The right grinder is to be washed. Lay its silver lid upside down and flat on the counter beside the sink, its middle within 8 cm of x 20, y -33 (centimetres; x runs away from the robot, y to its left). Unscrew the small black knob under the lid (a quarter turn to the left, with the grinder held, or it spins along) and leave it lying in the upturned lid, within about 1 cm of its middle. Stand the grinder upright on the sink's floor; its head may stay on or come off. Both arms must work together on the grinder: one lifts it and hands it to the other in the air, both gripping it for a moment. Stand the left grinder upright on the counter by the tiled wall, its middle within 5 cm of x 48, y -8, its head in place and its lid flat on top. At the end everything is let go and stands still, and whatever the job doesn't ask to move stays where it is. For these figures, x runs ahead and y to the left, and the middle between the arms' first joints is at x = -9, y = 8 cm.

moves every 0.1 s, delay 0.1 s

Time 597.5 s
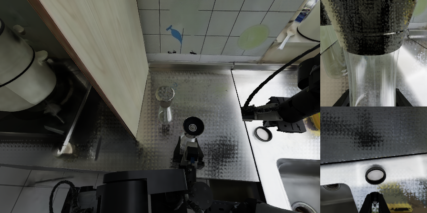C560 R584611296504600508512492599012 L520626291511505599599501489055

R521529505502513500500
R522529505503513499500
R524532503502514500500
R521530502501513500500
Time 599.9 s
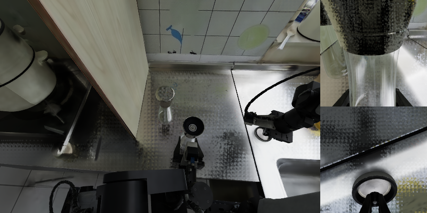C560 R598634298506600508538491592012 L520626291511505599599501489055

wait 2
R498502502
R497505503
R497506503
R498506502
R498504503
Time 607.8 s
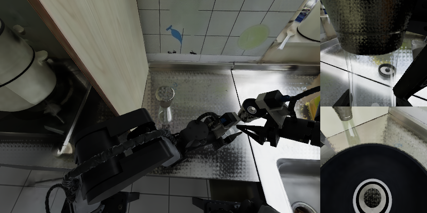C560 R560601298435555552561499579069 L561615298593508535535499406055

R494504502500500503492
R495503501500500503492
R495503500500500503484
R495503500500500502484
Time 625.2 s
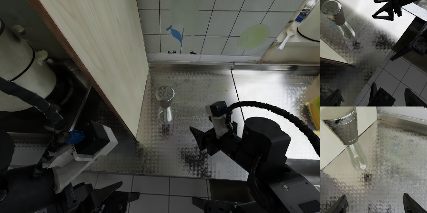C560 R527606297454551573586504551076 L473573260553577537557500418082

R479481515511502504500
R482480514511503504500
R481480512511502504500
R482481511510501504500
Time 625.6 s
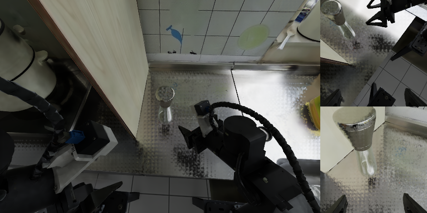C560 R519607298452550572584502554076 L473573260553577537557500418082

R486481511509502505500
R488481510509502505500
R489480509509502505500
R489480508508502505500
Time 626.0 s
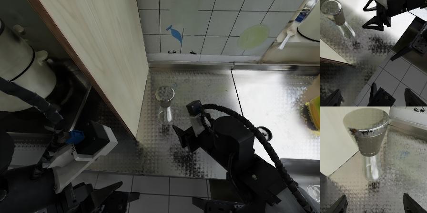C560 R514607299451547573583500555076 L473573260553577537557500418082

R489481508508502505500
R489482508507501505500
R492481508507501505500
R494481507507502505500
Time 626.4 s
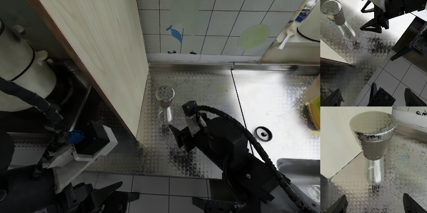C560 R512607300451546574583499556076 L473573260553577537557500418082

R495480506507502505500
R495480506506502505500
R497482506505502505500
R497482506505501505500
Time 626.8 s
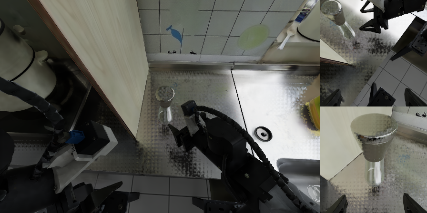C560 R511607300451545574583499556076 L473573260553577537557500418082

R496483505505501504500
R497485504504501503500
R498489503503501502500
R500494501
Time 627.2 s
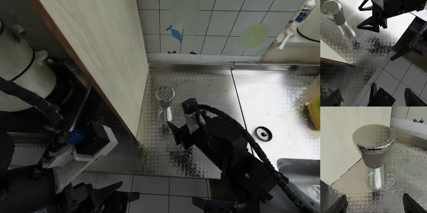C560 R510603301450541576584499555076 L473573260553577537557500418082

R500498500
hold
hold
hold
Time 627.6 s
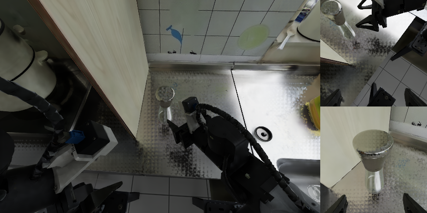C560 R510602302451540577584499554076 L473573260553577537557500418082

R493506511
R485512523
R482513527500499500500
R480511531
R479504532503499502500
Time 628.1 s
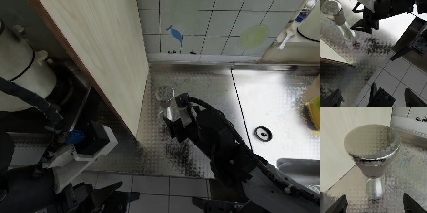C560 R507608308452544576584499554076 L473573260553577537557500418082

R482496526505499503500
R485498522504499503500
R487500518502499502500
R488502516
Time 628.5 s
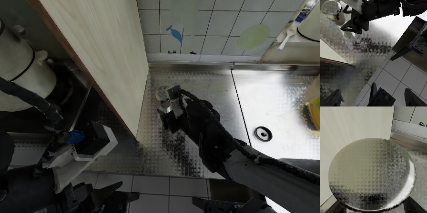C560 R502608316451540577584499554076 L473573260553577537557500418082

R491503512
R495505506
R496507503
R498508501499499499492
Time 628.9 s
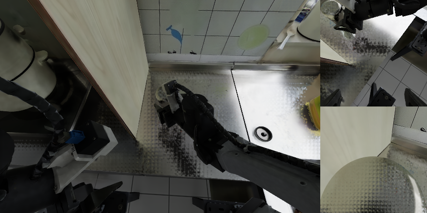C560 R499607320450539578584499554076 L473573260553577537557500418082

R498508500498499499492
R499507500498499499484
R499508500498499499484
R499507499498499499484
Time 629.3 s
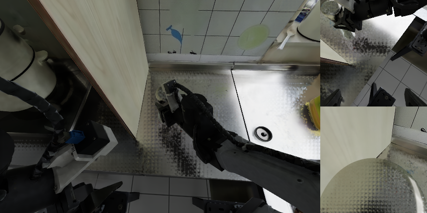C560 R499607320450539578584499554059 L473573260553577537557500418082

R500506499499499499484
R500503499500500500484
R500503500500500500484
R501503499499500499492
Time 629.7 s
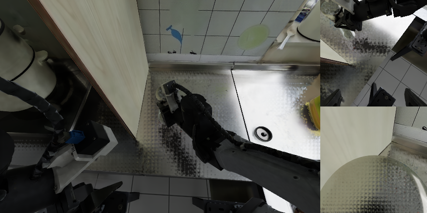C560 R498608320450539577584500554050 L473573260553577537557500418082

R501503499499500499492
R503494498499500499492
R505485498
R509474500
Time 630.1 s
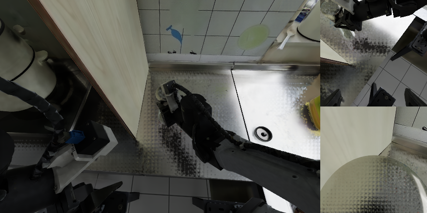C560 R498608320450540577584500554050 L473573260553577537557500418082

R511464501
R509464503
R504465505506499503490
R499467505508499504490
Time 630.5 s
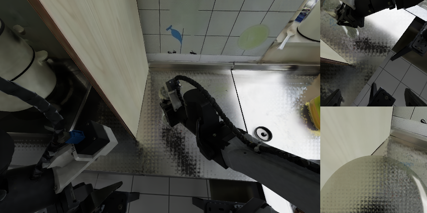C560 R502607319453547574584501554050 L473573260553577537557500418082

R497467506509498504490
R497465508510499505490
R496465508510499505490
R497466508510499505490
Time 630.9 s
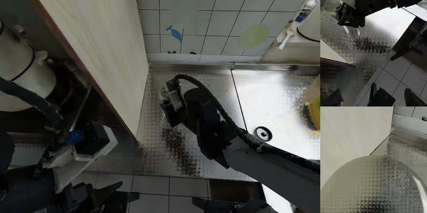C560 R502607319452548573584501554050 L473573260553577537557500418082

R497472506508500504490
R498482504506500503490
R499492503503500501490
R499499502
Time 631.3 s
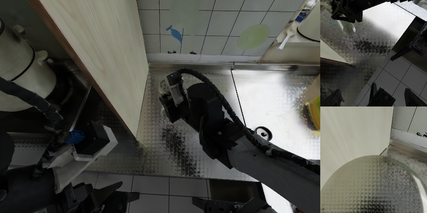C560 R501599320450541576584500555050 L473573260553577537557500418082

hold
hold
hold
hold
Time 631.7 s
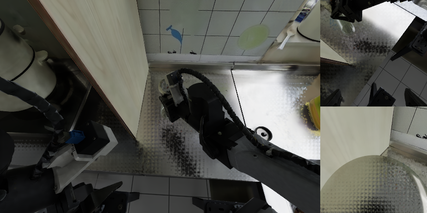C560 R501599320450540577583500555050 L473573260553577537557500418082

hold
R500502500
R500502500
R500503500
R508502510500502500490
R516503520500503500490
R525502530500505500490
R527501533500505500490
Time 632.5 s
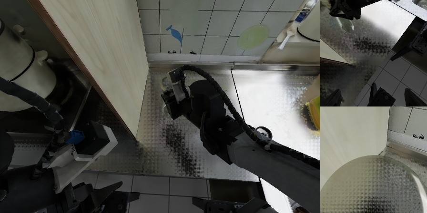C560 R503599323451540577584500554050 L473573260553577537557500418082

R523499530500503500490
R521499529500502501490
R522501529500501501490
R521502527500501500490
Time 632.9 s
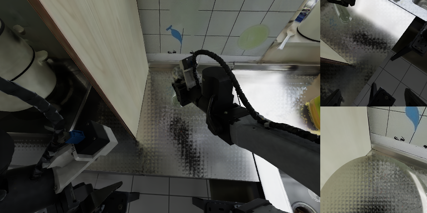C560 R514598336458540582589500546050 L473573260553577537557500418082

R522503528499502500490
R521502529499502500490
R520502528499502500490
R523504528499502500490
